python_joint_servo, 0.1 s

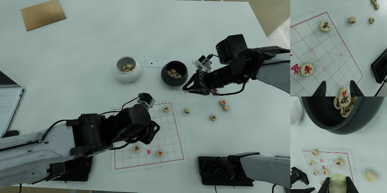R joints 10 89 61 -50 -32 21, 286 -168 117, 8 56 -82, -11 -82 -57, 25. L joints -67 80 42 -12 3 -49, 135 -29 100, 21 -61 -76, -39 -77 51, 36. Camera 58 -3 561, 40 1 -92, 2 -100 -1
right.servo_j([0.177, 1.555, 1.065, -0.871, -0.563, 0.361])
right.gripper.move(0.025)
left.servo_j([-1.162, 1.400, 0.741, -0.206, 0.052, -0.853])
left.gripper.move(0.036)

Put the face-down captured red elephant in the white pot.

right.servo_j([0.311, 1.624, 1.157, -0.755, -0.452, 0.413])
right.gripper.move(0.014)
left.servo_j([-1.188, 1.347, 0.845, -0.452, 0.080, -0.621])
